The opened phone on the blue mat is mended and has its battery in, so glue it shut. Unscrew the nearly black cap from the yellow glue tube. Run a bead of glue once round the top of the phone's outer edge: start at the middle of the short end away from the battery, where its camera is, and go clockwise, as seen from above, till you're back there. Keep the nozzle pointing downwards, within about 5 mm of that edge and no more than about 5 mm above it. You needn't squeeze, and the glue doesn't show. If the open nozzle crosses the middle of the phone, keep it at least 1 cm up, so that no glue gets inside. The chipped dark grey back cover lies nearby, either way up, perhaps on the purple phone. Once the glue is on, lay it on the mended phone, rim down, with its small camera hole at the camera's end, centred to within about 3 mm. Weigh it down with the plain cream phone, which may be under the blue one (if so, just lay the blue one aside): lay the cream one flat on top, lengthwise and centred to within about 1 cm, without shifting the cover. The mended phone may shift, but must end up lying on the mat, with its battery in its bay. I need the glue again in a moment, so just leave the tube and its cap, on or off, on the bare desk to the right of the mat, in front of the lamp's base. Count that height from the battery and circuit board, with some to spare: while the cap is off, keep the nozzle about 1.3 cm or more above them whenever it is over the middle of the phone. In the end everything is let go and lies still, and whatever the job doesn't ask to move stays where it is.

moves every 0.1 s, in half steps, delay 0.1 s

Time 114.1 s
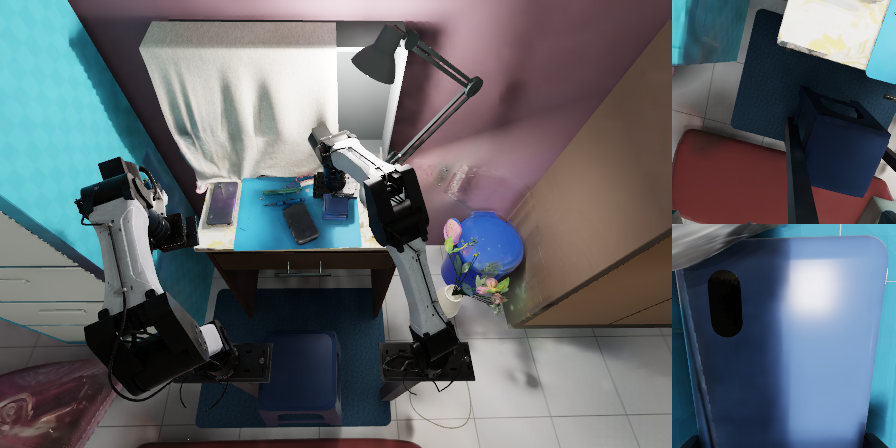C559 R501709398501599514600499497074 L411671339495598517597500525094

R501484489
R500466473
R497446459
R482428440502492501490
R466408428502486501490
R439408433505476503490
R423414443507470503490
R430432456507470503490
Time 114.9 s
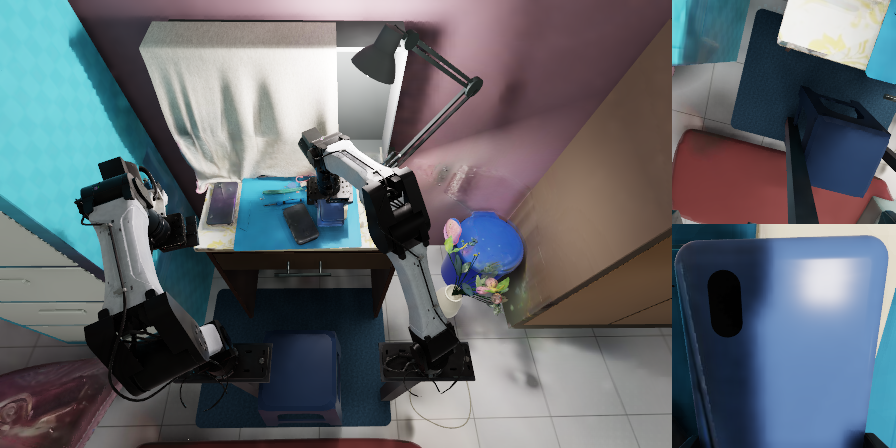C559 R496703388502599512600498504074 L411671339495598517597500525094

R430444465507468503490
R424450473506464505490
R424456477506464505490
R418470476505460504490
R415488468499458502490
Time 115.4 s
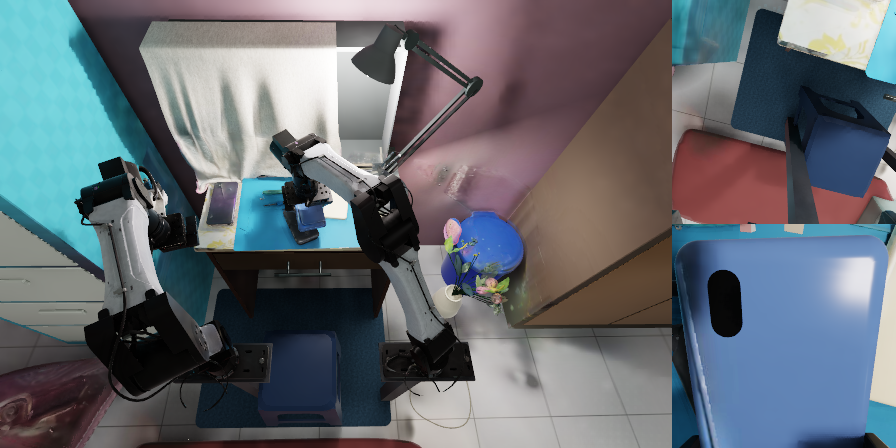C559 R481697383498599515597499523074 L411671339495598517597500525094

R422496467498460499490
R419492466497460501490
R417486465497458501490
R422482467499460502490
R428488466499462502490
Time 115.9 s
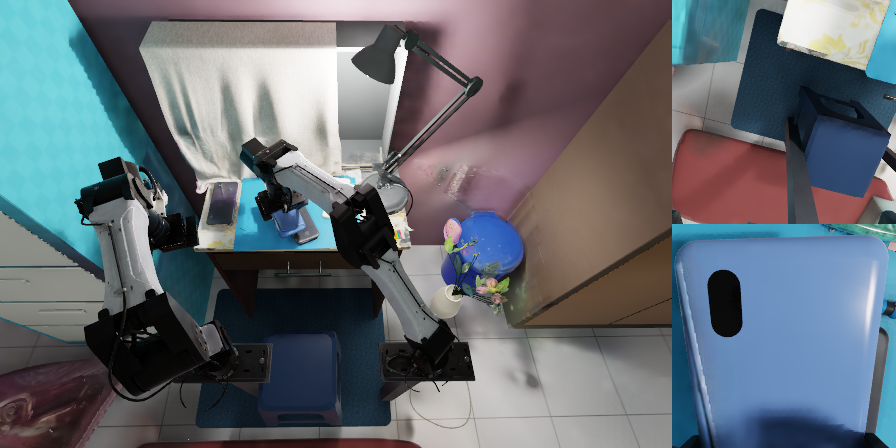C559 R465699379495599514590498545074 L411671339495598517597500525094

R439494464497464501490
R448496469496468500490
R465494476497476501490
R479498479497482501490
R489502481497488501490
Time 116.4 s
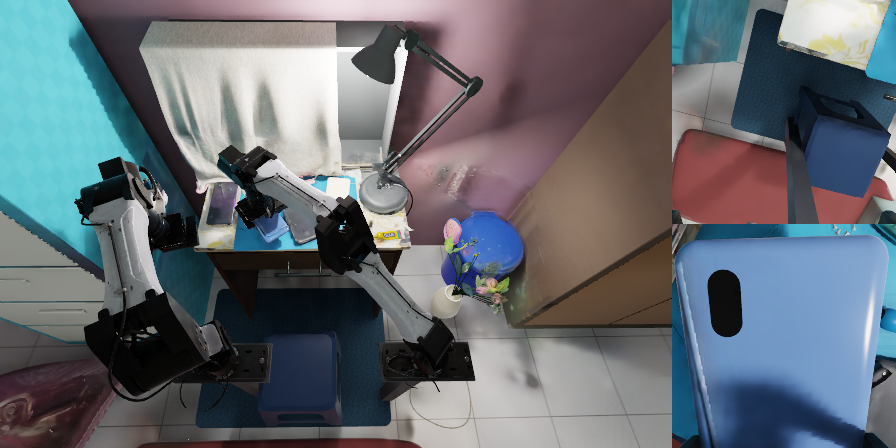C559 R454701377493599513581497558074 L411671339495598517597500525094

R489506486497490501490
R486512487499490502490
R485514486498490504490
R485514489498490504490
R485508490500492504490
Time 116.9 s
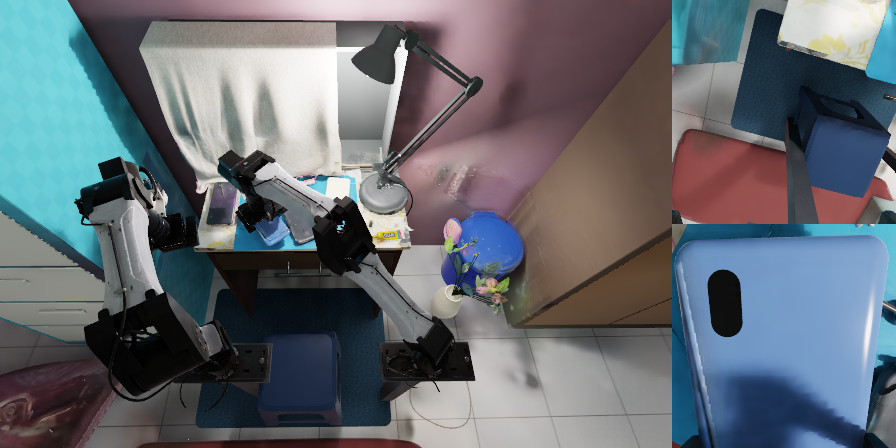C559 R455704375495599511579497561074 L411671339495598517597500525094

R484506492501492507490
R486504491502494505490
R486494491502494505490
R483478494503494508490
R482474496503494508490
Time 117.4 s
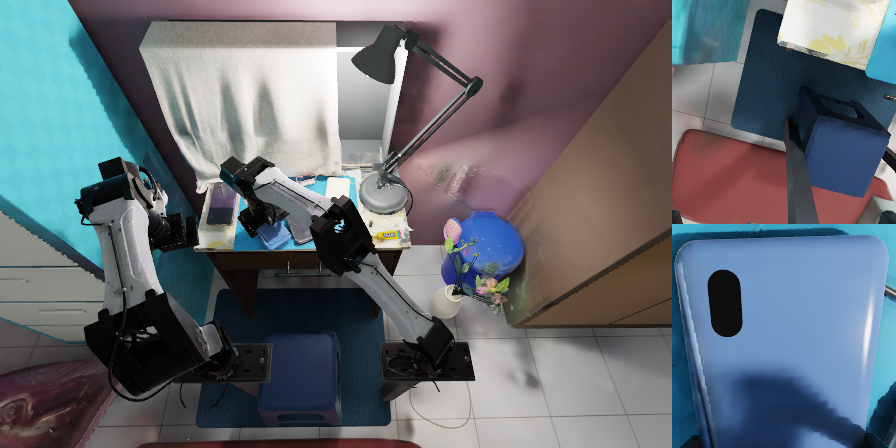C559 R455709375496599510579496561074 L411671339495598517597500525094

R483474494503494508490
R484474492503494508490
R485474495503494508490
R486476493503494508490
R486476491501494507490
R486474491501494507490
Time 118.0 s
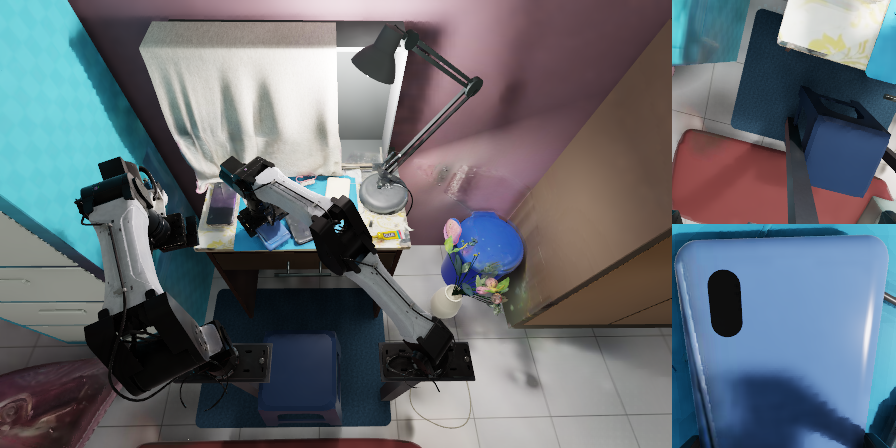C559 R455709375496599511579497561074 L411671339495598517597500525094

R486472491501494507490
R486472491501494507490
R486472491501494507490
R486472491501494507490
R488474492502494505490
R489474495502494505490
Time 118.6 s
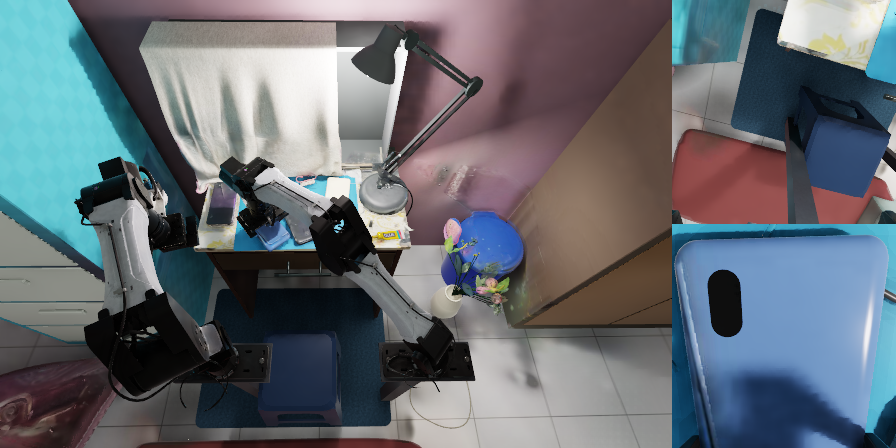C559 R454709375495599510578497562074 L411671339495598517597500525094

R492474498504496506490
R495474502505498504490
R496474503505500504490
R496474503
R496474503
R496474503505500504490
R496474503
R496474503
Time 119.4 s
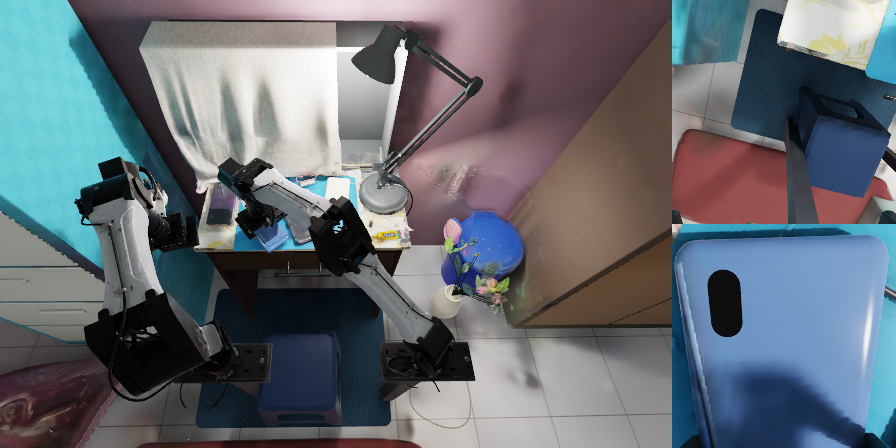C559 R453709374495599510577498563074 L411671339495598517597500525094

R496476503
R498476504
R497480501
R496482498503498504490
R496488494
R495494493501496503490
R495494493
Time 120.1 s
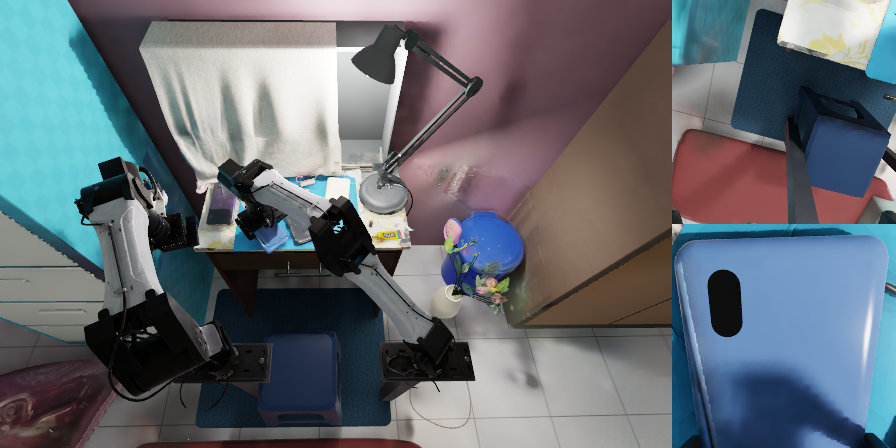C559 R453709373495599510577498564074 L411671339495598517597500525094

R493494497
R496500500
R497502501
R497502501
R497506501
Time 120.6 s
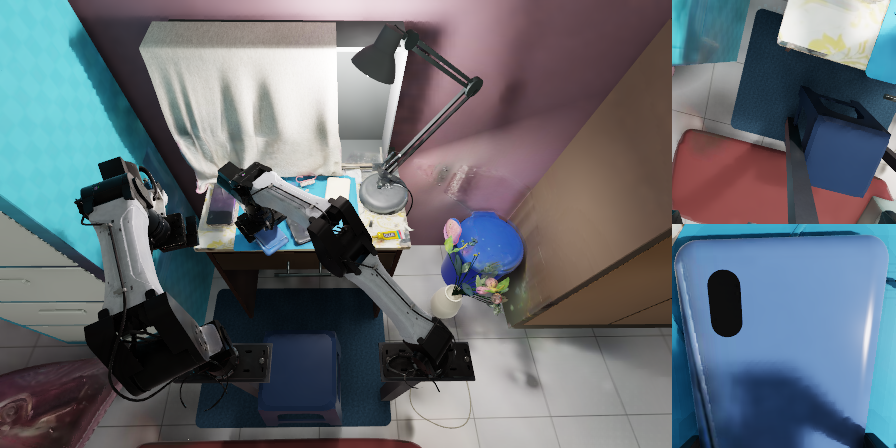C559 R453710372494599510576498564074 L411671339495598517597500525094

R497504501
R497504501
R497504501
R497504501
R497504501
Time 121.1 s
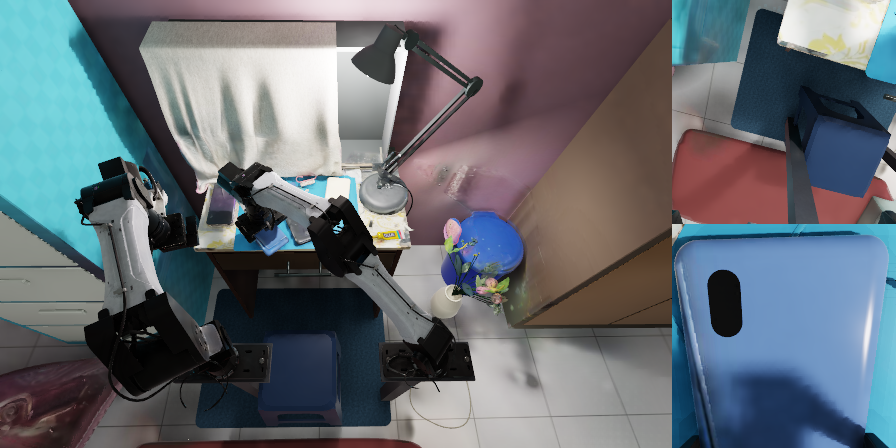C559 R453711372494599510576498564074 L411671339495598517597500525094

R497504501
R497504501
hold
hold
hold
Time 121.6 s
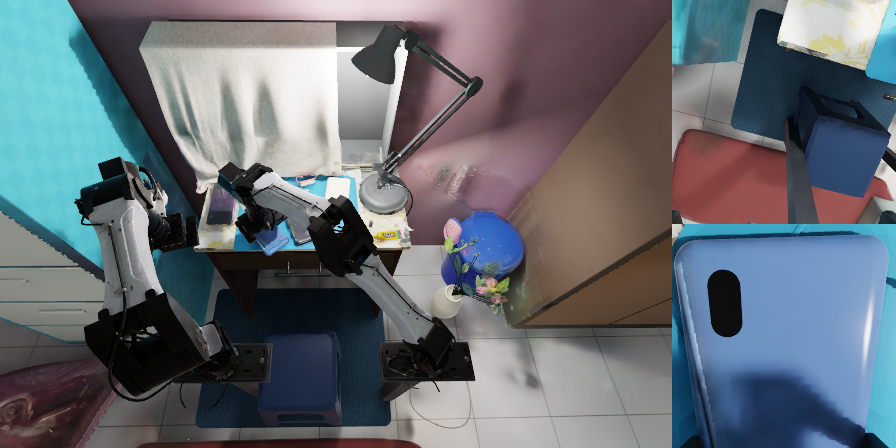C559 R453711372494599510576498564074 L411671339495598517597500525094

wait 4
R499502502502498501514
R499502502500498500514
R500500500501500498513
R506496496
R509498495
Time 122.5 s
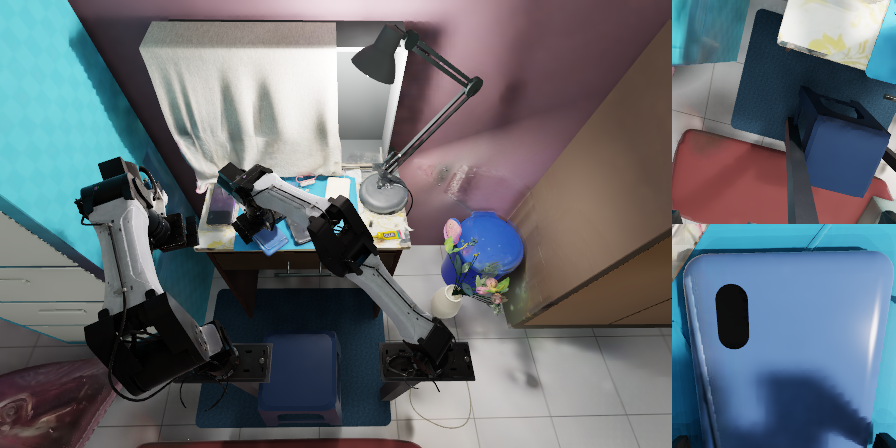C559 R451711373491599512575499566087 L411671339495598517597500525094

R512498494498502495500
R513486495496502494500
R513476495496504494500
R516448494496504494500
R519430493496504494500
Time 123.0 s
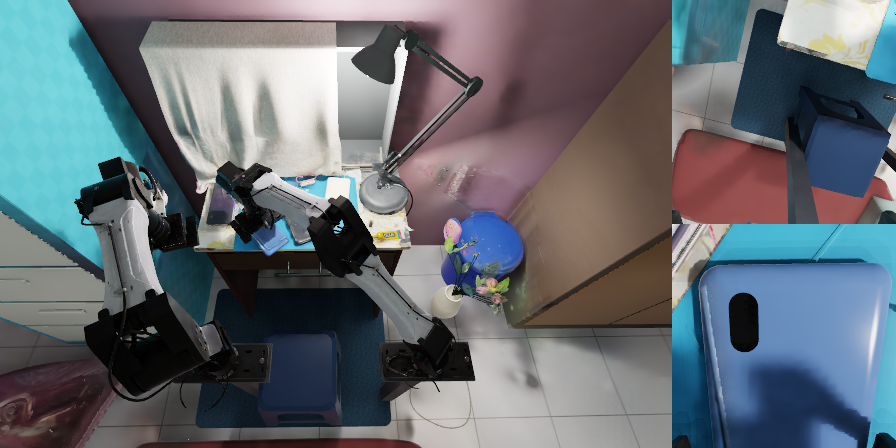C559 R450709374490599513575499566087 L411671339495598517597500525094

R542432496495512491500
R564444500494522488500
R593462505494532488500
R610462515498544490500
R600460523502544496500
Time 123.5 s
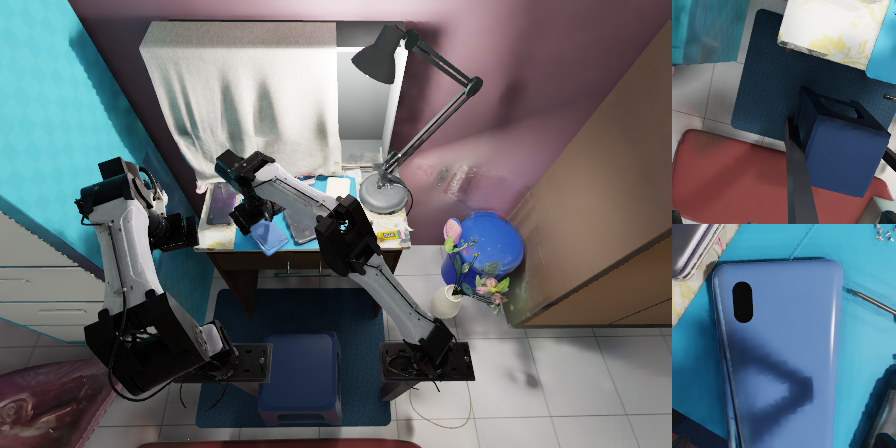C559 R455700373491599512578500562087 L411671339495598517597500525094

R588458538509546500500
R586464539511546501500
R580474532510542498500
R587472535510546498500
R590468539510548498500
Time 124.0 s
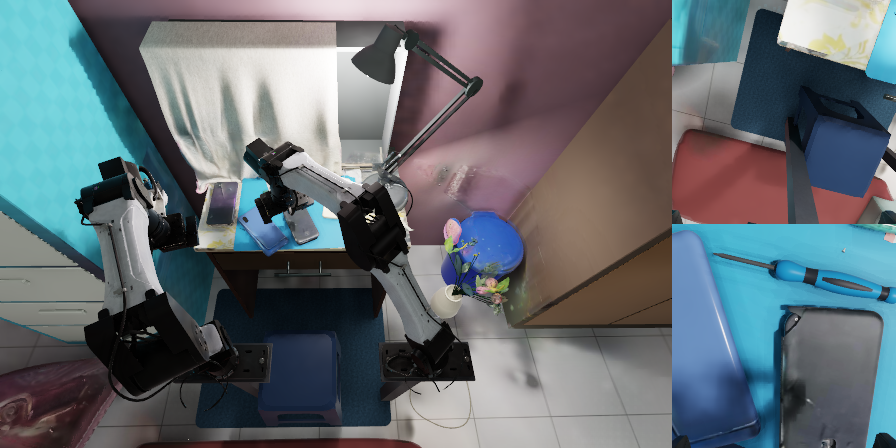C559 R470696378493598516590500543087 L411671339495598517597500525094

R584470533510544498500
R590468534510546498500
R595470532511548496500
R586472528509544495500
R590472530509546495500
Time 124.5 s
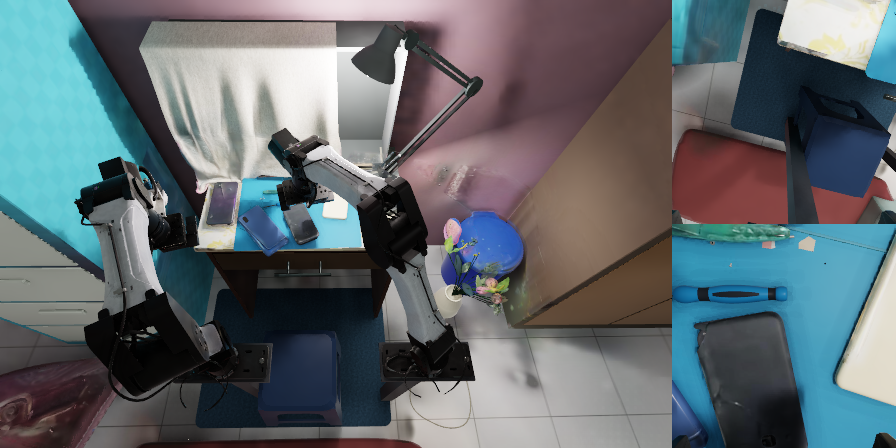C559 R483693383495597522598500522087 L411671339495598517597500525094

R588474529508544497500
R588478524506544496500
R567480517504534495500
R552492516504528495500
R545502513503522495500
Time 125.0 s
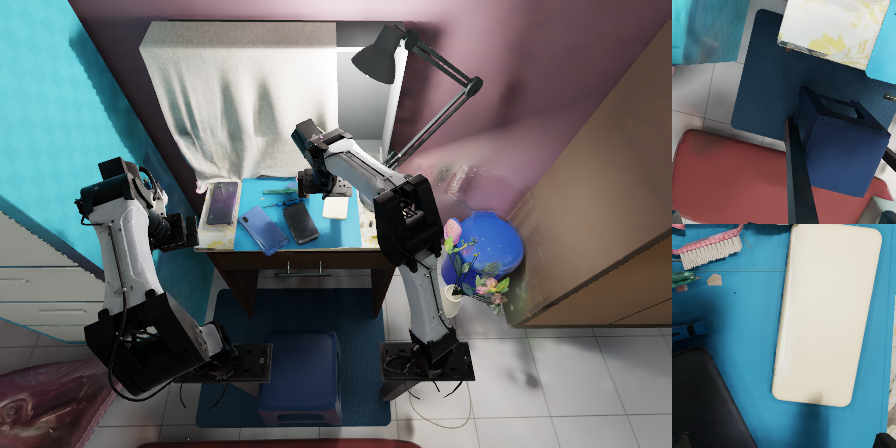C559 R494691389498597526600501503087 L411671339495598517597500525094

R545508513503522495500
R546506515503522493500
R542502514503520493500
R533502509503516495500
R531508506501514494500
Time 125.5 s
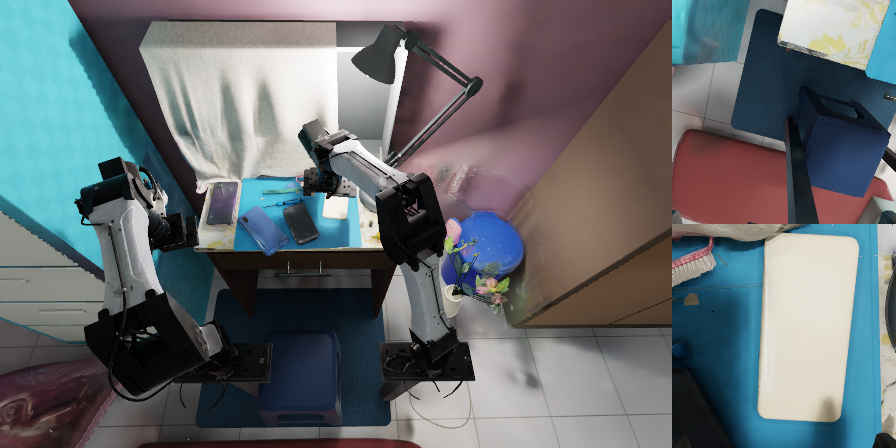C559 R498693391499596528600502496087 L411671339495598517597500525094

R529512505499512493500
R528512507499512493500
R529514505499512493500
R528514502497512492500
R529514499495512491500
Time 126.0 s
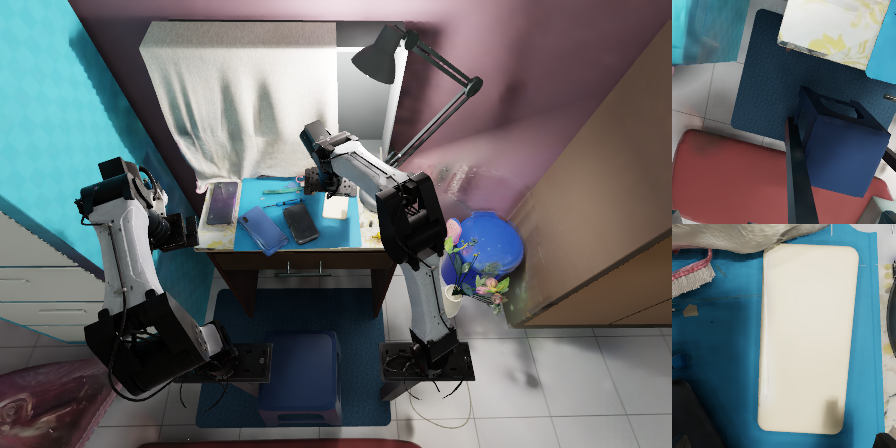C559 R498694393499595530600503495087 L411671339495598517597500525094

R528510498495510491500
R528510498495510491500
R528510498495510491500
R528510498495510491500
R528510498495510491500
R526510497495510491500
R519510493495508491500
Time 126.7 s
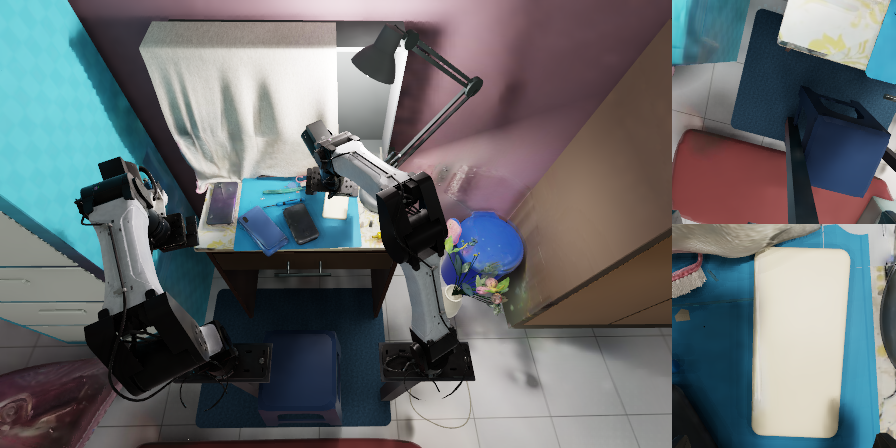C559 R499694393499595530600502494087 L411671339495598517597500525094

R510508494496504494500
R505508494495504496500
R503508495
R503508495
R502508496
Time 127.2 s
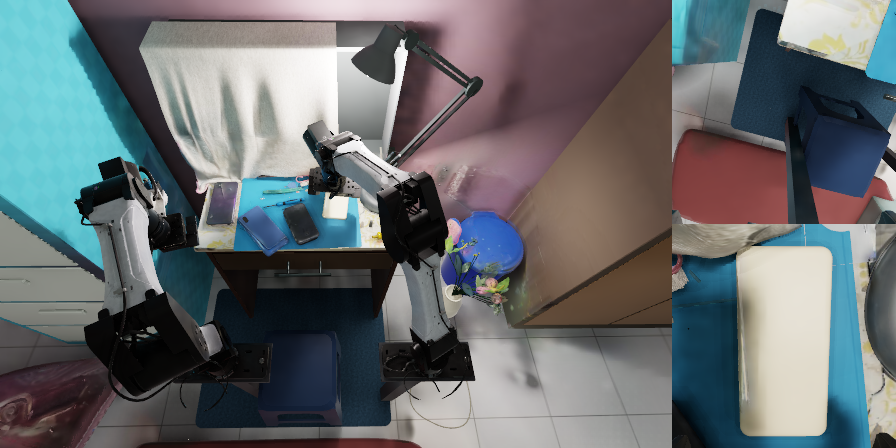C559 R501694393502596530600500491087 L411671339495598517597500525094

R502508496
R501508498
R501508498
R501508498
R501508498
R501508498
R501506498
hold
R497494501
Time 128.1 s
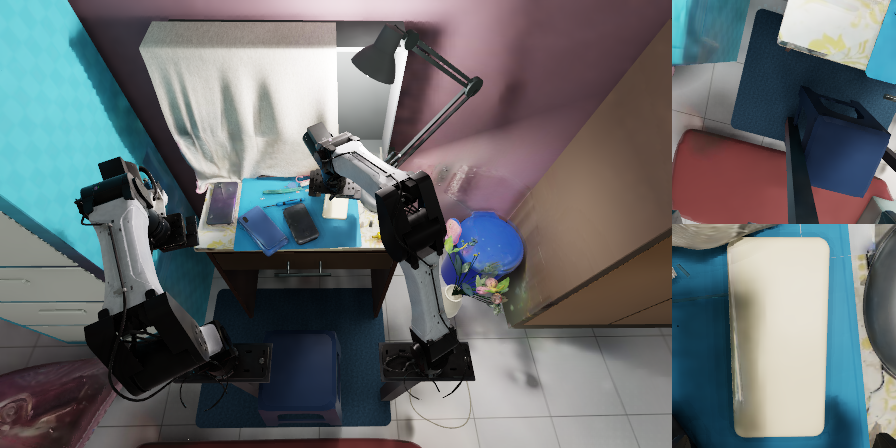C559 R502696392504596528600499490087 L411671339495598517597500525094

R496494503
R496494503
R497496501
R497496501
R497496501
R498504508
R499514517
R500530533
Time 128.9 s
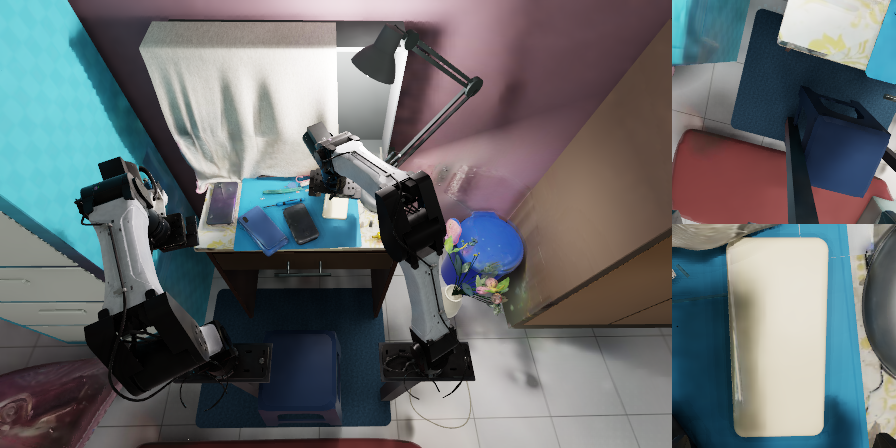C559 R502696392504596527599498490087 L411671339495598517597500525094

R503542546
R502532543
R498528541505498503500
R494520537507496503500
R489518537507494503500
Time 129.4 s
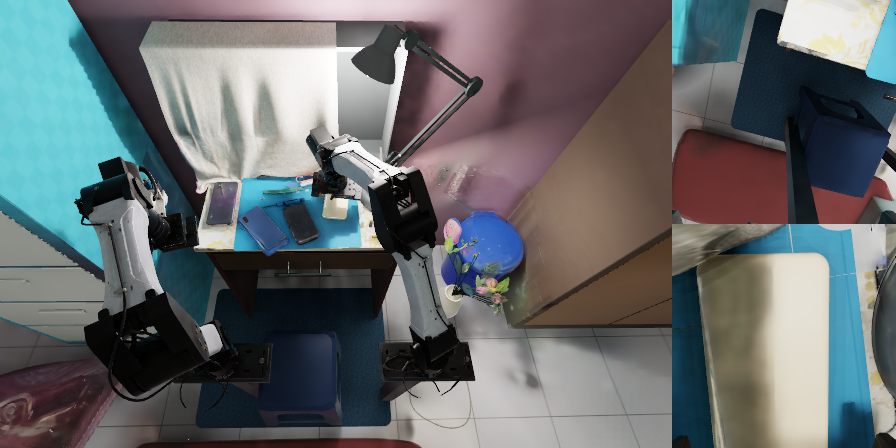C559 R503704397506597525599497487087 L411671339495598517597500525094

R492520530505494503500
R494520522505494503500
R494514517505496503500
R494512513505496504500
R497520507
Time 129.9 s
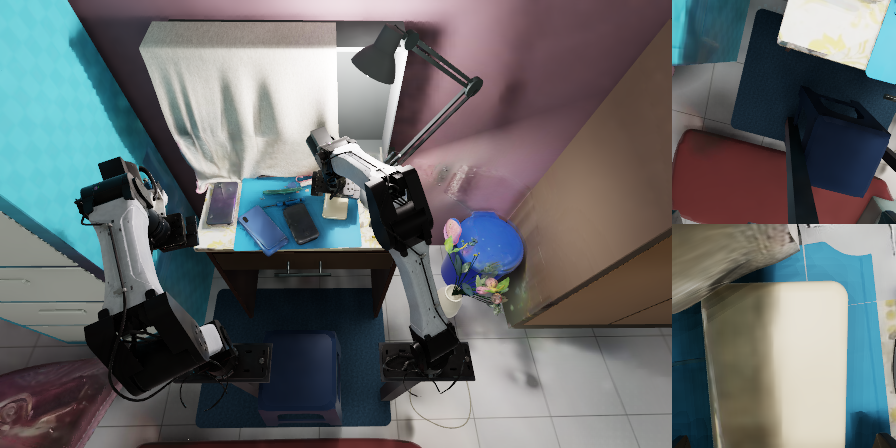C559 R502708401505596527599498488087 L411671339495598517597500525094

R498524504
R500528500
R500528500
R501522498
R498516499
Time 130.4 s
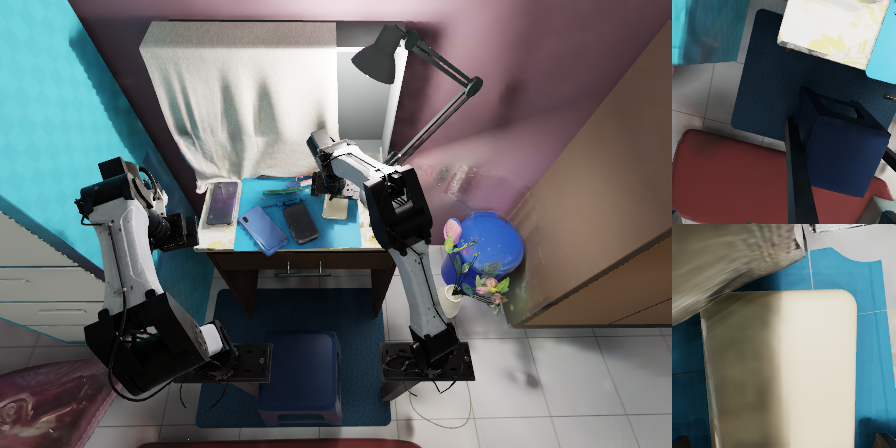C559 R502710402505596529599499488087 L411671339495598517597500525094

R499514497
R499512497
R499512497
R499512497
R499512497
R499512497
R499512497
R499512497
R499512497
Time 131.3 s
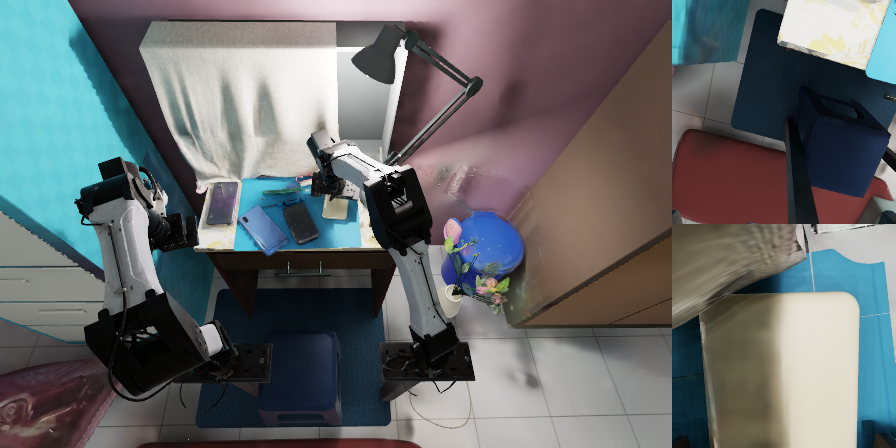C559 R502710402505596529599499488087 L411671339495598517597500525094

R500510496
R500510496
R499508497
R496506498
R496504498
